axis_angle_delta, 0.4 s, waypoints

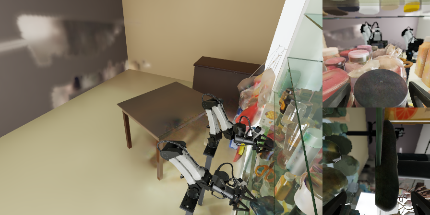R 292 -237 266, 99 -5 -11, 11 -1 99, 93. L 338 138 371, 99 0 13, 0 -100 0, 87. Camera 129 -884 1160, -39 74 -54, 89 46 0

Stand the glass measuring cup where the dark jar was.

right position: 0.1 -0.1 0.8; rotation: -0.23 -0.91 -0.34 1.5; gripper: 9.4
left position: 0.0 0.0 0.0; rotation: -0.06 -0.23 0.97 0.1; gripper: 8.8
